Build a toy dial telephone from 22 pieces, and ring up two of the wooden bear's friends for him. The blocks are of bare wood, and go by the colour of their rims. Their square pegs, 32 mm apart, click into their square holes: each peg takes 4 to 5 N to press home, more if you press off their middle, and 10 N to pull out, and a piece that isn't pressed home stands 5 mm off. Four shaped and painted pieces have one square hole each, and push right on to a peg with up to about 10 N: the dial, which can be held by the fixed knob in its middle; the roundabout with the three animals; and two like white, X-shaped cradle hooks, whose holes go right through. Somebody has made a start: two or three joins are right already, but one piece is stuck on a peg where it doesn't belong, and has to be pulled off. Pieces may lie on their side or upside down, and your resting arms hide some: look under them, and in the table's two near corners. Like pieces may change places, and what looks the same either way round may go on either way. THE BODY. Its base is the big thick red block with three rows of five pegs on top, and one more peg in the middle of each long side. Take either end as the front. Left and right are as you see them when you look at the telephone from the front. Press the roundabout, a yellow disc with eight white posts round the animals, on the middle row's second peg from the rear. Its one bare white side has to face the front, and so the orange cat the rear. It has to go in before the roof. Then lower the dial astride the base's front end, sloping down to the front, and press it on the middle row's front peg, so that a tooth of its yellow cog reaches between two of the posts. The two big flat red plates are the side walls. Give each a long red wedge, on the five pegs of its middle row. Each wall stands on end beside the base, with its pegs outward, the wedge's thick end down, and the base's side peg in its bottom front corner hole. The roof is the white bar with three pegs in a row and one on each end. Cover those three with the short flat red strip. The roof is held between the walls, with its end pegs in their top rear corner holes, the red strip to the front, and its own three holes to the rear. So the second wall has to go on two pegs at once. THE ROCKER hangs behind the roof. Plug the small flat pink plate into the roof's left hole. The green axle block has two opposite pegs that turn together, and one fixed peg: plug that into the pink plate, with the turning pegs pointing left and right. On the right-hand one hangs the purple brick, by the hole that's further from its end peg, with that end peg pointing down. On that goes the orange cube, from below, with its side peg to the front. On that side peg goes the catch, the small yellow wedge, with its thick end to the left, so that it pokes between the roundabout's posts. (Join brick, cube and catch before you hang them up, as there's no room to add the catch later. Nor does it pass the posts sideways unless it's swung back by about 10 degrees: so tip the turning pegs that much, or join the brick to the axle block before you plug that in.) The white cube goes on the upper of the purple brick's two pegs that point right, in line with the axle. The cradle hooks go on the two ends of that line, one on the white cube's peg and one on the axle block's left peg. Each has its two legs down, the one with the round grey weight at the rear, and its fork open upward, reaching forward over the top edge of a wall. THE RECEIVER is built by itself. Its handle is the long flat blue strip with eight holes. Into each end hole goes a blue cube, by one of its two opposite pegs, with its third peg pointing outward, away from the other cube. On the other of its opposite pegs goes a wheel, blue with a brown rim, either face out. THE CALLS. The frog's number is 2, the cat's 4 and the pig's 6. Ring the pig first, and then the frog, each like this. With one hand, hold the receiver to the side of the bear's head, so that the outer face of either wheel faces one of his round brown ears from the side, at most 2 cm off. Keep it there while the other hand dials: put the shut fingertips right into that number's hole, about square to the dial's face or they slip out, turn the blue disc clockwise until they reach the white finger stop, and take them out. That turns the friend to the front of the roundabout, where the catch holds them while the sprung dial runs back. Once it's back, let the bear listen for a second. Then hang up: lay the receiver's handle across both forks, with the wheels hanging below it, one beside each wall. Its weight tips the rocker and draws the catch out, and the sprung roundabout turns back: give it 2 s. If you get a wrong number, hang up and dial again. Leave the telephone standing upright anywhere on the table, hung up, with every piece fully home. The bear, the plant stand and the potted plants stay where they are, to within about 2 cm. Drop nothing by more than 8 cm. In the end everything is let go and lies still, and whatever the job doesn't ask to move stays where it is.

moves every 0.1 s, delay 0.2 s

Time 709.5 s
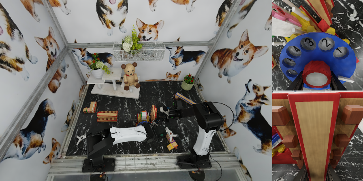C549 R540704364403525496495497600031 L519705333496586551573537442042

hold
hold
hold
hold
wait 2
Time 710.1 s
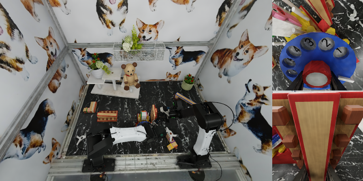C549 R541704364403525496496498600031 L519705333496586551573537442042

hold
hold
hold
R499500498500499499490
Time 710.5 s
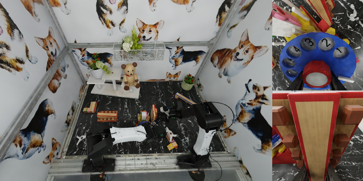C549 R541704364403525496496498600031 L519705333496586551573537442042

R498500497
R499500498
hold
hold
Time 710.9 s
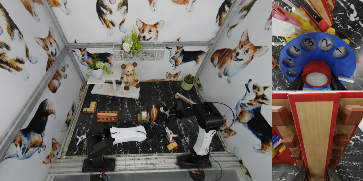C549 R541704364403525496496499600031 L519705333497586551573537442042

R499499500
hold
hold
hold
hold
